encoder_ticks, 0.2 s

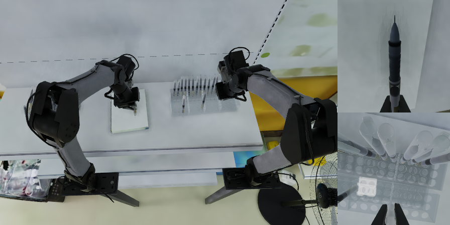R joints 13 86 60 -42 1 2, 327 -232 101, 35 8 -94, 19 -98 -1, 11. L joints -23 105 74 -56 13 -29, 300 146 63, -4 -21 -98, 10 -97 20, 9. Camera -132 -4 831, 46 0 -89, -3 -100 -2
2198,3030,2726,1573,2061,2068,11,1785,3239,2892,1408,2193,1720,9

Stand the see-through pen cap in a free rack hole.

2188,3030,2727,1571,2059,2058,0,1785,3239,2892,1408,2193,1720,0
